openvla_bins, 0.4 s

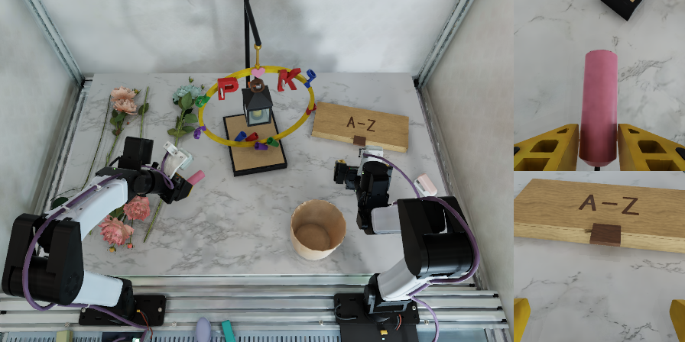R 292 -16 1042, 10 -54 84, 99 8 -7, 93. L -192 35 988, 51 7 86, 72 50 -47, 23. Camera 950, 1 -50 -87

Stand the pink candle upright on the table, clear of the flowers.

128 128 128 128 128 128 255 160 141 93 57 121 86 0
